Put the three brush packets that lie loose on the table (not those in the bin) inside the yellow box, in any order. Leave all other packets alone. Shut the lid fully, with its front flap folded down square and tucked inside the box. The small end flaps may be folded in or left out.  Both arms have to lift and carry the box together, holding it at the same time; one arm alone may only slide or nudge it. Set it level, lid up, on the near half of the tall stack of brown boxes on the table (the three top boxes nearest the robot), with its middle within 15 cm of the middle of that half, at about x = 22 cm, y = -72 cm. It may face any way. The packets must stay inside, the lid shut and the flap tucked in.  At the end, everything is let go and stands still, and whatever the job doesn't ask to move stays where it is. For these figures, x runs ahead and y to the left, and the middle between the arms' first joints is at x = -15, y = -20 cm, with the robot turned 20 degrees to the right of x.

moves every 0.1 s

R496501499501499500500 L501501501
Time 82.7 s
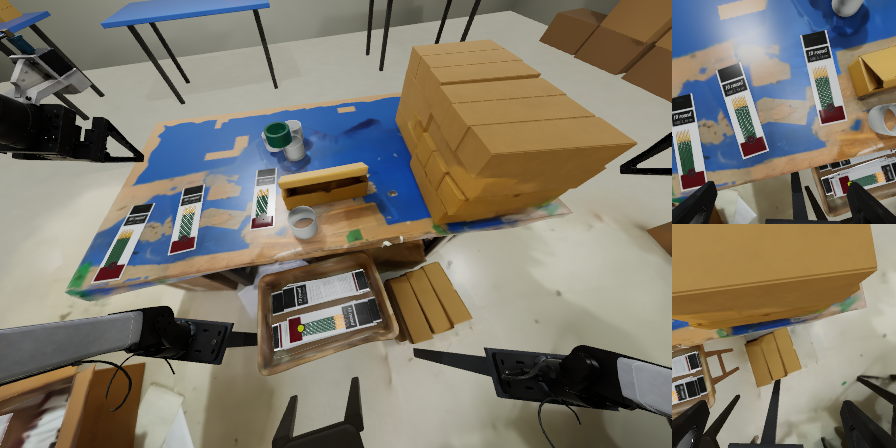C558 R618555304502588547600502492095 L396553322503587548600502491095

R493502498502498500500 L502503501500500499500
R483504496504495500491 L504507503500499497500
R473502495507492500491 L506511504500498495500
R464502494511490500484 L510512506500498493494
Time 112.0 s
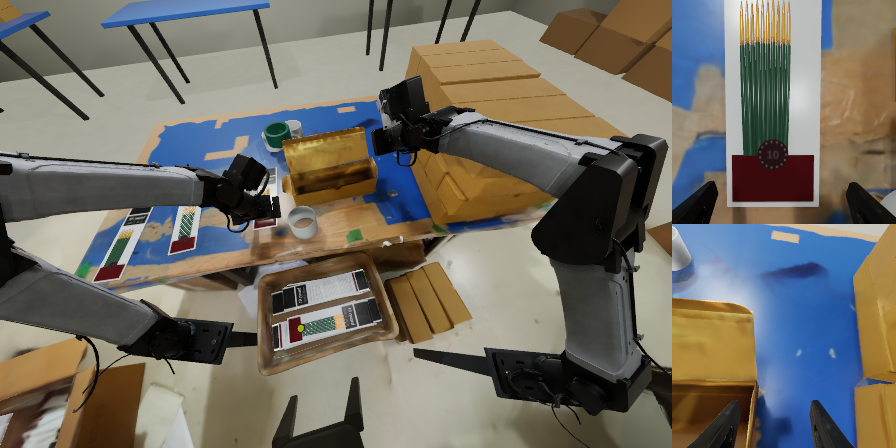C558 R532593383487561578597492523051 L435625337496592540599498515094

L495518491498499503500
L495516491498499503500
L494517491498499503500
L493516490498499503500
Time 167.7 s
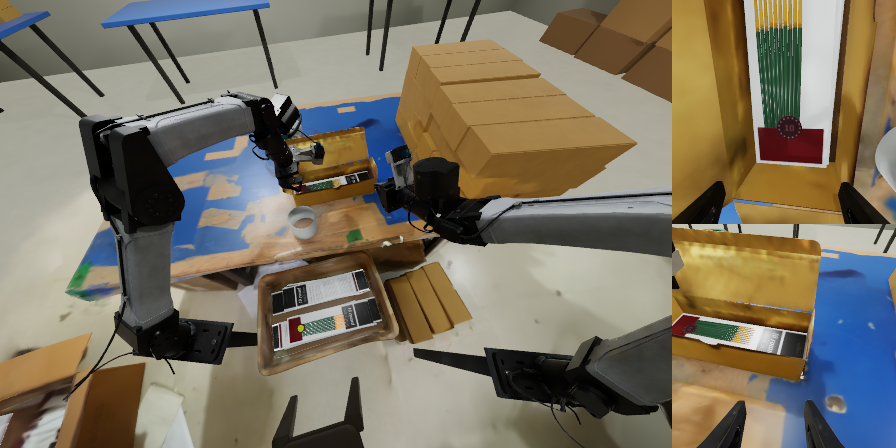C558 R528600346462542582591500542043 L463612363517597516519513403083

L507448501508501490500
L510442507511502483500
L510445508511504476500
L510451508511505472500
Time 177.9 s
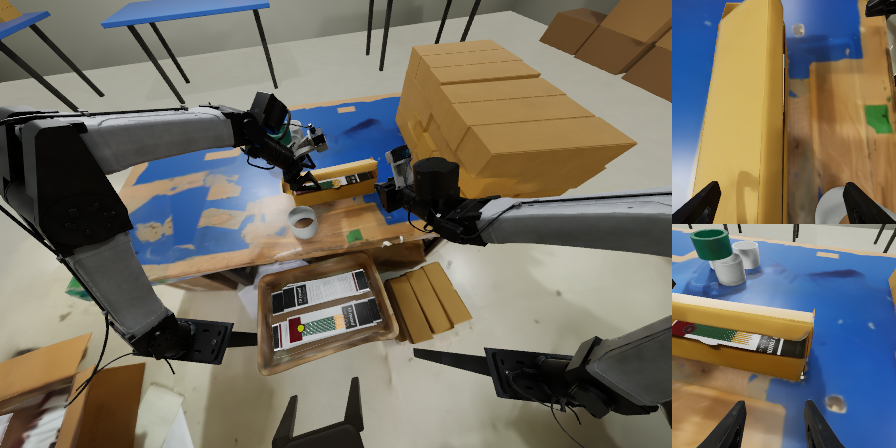C558 R528600346462542582591500542043 L481601354563576515522501402089

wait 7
L500502499
L500502499
L501506505
L501510511
L502516520
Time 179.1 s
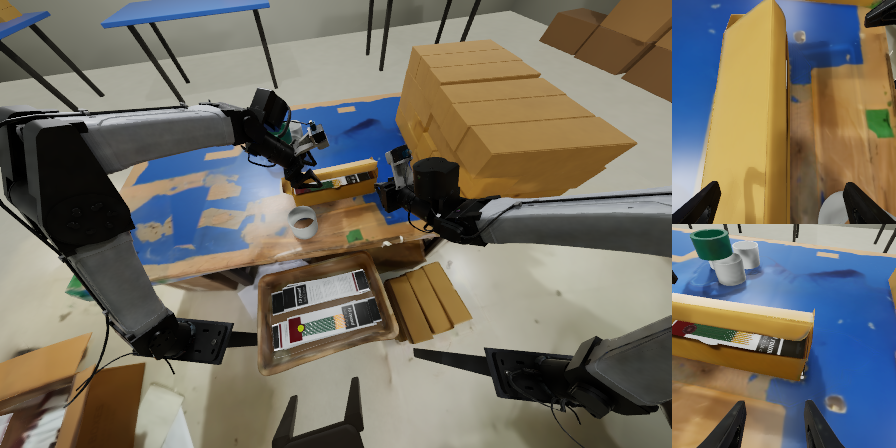C558 R528600346462542582591500542043 L482599356564575516521502402089

L500526524
L499532523497500502500
L496532521496499502500
L492526518496499502500
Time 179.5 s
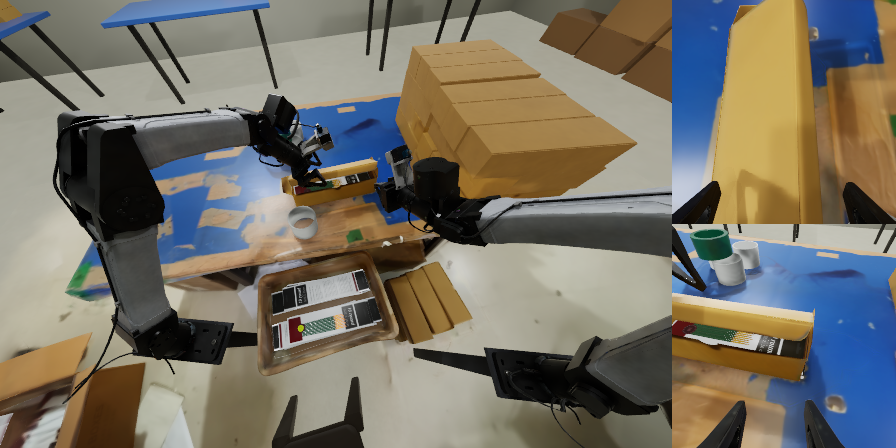C558 R528600346462542582591500542043 L485606362564575515520502402089

L490521515496499502500
L489518512496499502500
L488519511496499502500
L489519509496499502500
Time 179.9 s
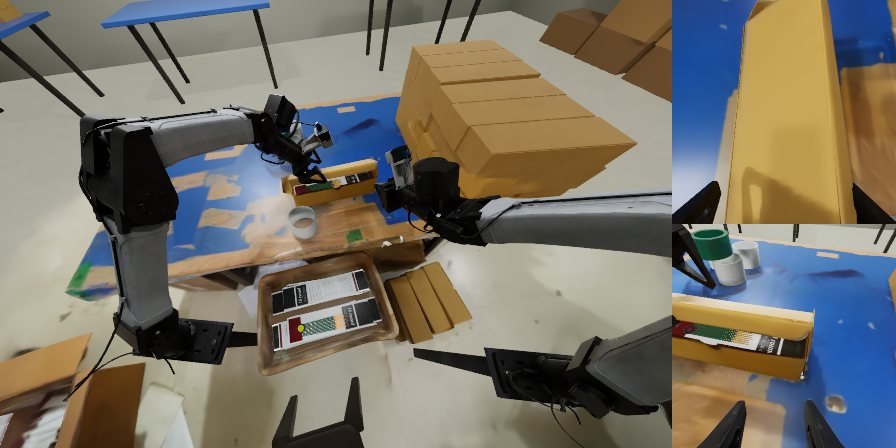C558 R528600346462542582591500542043 L484607367565575515521502402089

L489520508496499502500
L490516504496499502500
L491512500497499502500
L495507494498499502500
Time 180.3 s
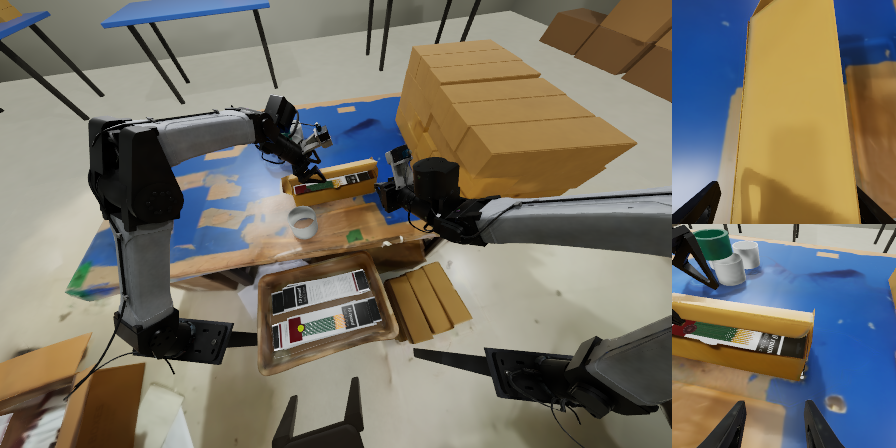C558 R528600346462542582591500542043 L484608368565575515521501402089

L498503489
L498502487
L497498487
L498494492
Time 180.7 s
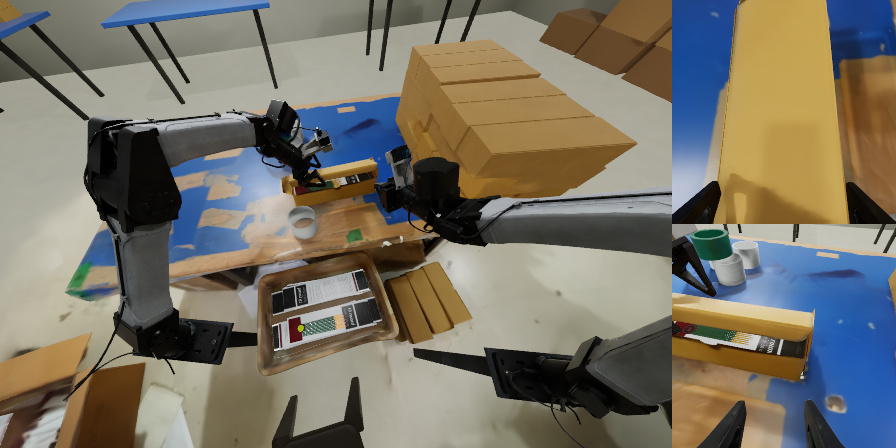C558 R528600346462542582591500542043 L484610365564576513520499402089

L497493496
L496496498
L494499498
L494500498
